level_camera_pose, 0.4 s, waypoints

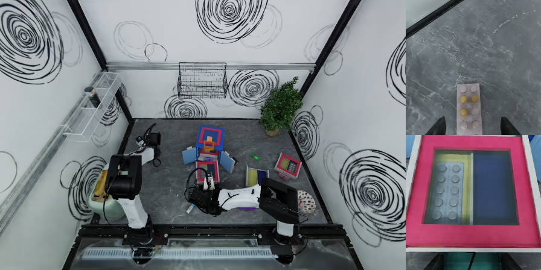R 33 848 351, -2 67 74, 100 -1 4, 56. L -331 839 544, -49 77 42, 65 0 76, 52. Camera 888, 0 77 64, 100 -1 0
R508712338498567574600499504056 L417710386451577542565500576052

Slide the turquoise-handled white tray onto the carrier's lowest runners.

R509711338498566575600500503041 L417710386452577542565500576052
